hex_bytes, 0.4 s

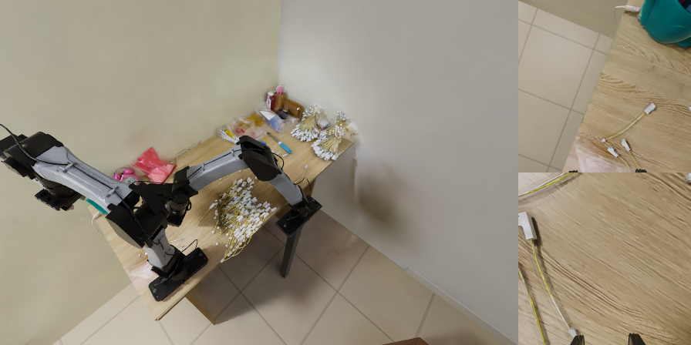R -323 743 422, -40 91 8, 17 -1 99, 27. L -529 534 362, -33 94 14, 39 0 92, 34. Camera 829, 0 75 66, 100 0 0

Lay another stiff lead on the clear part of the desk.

650D667005AA843D0AB2D800800800800800800A46
